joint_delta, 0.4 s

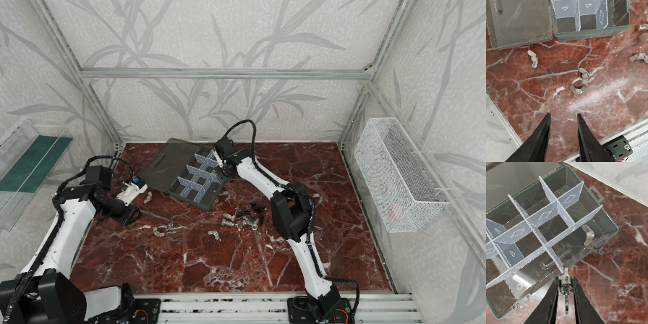R joints 35 132 117 -44 4 2, 478 13 96, 46 24 -86, 51 -86 3, 18. L joints 9 72 62 -62 14 38, 266 307 151, 31 -19 -93, -50 -86 0, 34. Camera -118 -62 888, 64 0 -77, 0 -100 0

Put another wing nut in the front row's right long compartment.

R482592611562490502482 L500500500500500500499
